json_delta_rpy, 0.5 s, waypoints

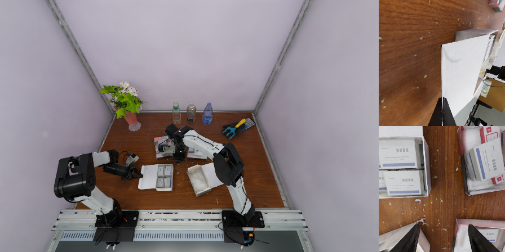R 300 20 102, 4 18 -98, 100 -2 4, 64. L 206 231 48, -1 -77 -64, 1 -64 77, 1. Camera -120 -47 889, 64 0 -77, 0 -100 0

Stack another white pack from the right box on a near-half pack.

{"right": {"position": {"x": 93.7, "y": -72.3, "z": -9.6}, "rotation": {"roll": 0.1, "pitch": 0.1, "yaw": 0.0}}, "left": {"position": {"x": 0.0, "y": 0.1, "z": -0.2}, "grip": 0.00}}
